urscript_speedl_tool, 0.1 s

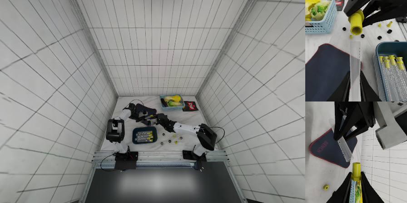R 7 756 451, -54 42 72, -7 -88 46, 21. L -85 809 446, 76 65 6, 8 0 -100, 18. Camera 923, 0 76 64, 100 0 0

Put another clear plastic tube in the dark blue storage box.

speedl(in_tool([0.000, -0.004, 0.006, 0.00, 0.00, 0.00]), a=5) # right
rq_move(241) # right
speedl(in_tool([0.000, 0.000, 0.000, 0.00, 0.00, 0.00]), a=5) # left
rq_move(246) # left
